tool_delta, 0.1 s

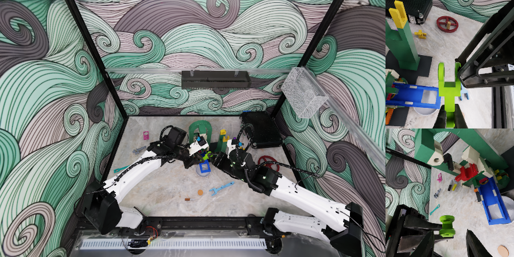R 93 635 365, -58 47 67, 63 78 0, 39. L 43 664 367, 79 61 9, 24 -18 -95, 10. Camera 887, 0 76 64, 100 0 0

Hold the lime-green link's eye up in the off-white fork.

R504496506502500500501 L500500500500500500490
